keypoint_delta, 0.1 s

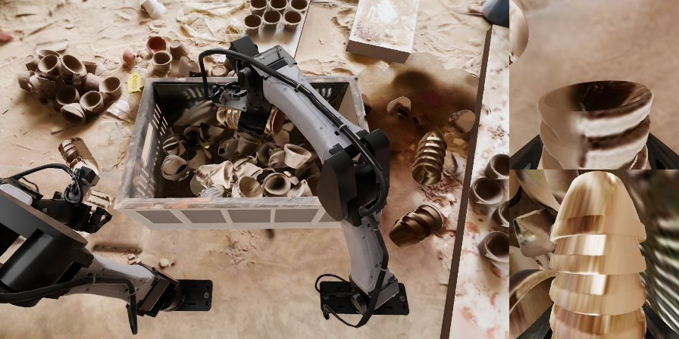R -21 611 422, -12 96 24, 28 -20 94, 70. L -465 718 207, 11 96 27, 94 -2 -34, 92. Camera 748, -3 91 41, 100 4 0

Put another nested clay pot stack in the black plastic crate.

R500505501497502484503499509 L500500500463501514537499487
